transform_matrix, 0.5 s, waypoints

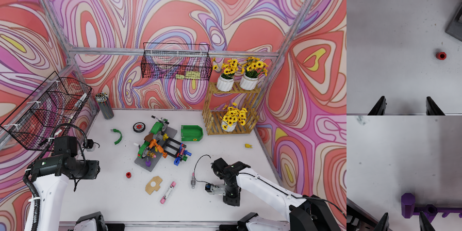R 129 -276 36, -8 -25 -97, 96 -29 -1, 35. L 194 343 185, 39 0 -92, 1 -100 0, 46. Camera -90 15 818, 70 -1 -72, 0 -100 2
right matrix: 0.276 0.957 -0.085 0.129 0.926 -0.289 -0.245 -0.276 -0.259 -0.011 -0.966 0.036; gripper: 0.035
left matrix: 0.923 0.006 0.386 0.194 0.005 -1.000 0.005 0.343 0.386 -0.002 -0.923 0.185; gripper: 0.046

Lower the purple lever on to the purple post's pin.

right matrix: 0.285 0.958 -0.046 0.136 0.930 -0.288 -0.230 -0.278 -0.233 0.022 -0.972 0.021; gripper: 0.034
left matrix: 0.923 0.006 0.384 0.194 0.005 -1.000 0.004 0.343 0.384 -0.001 -0.923 0.185; gripper: 0.048
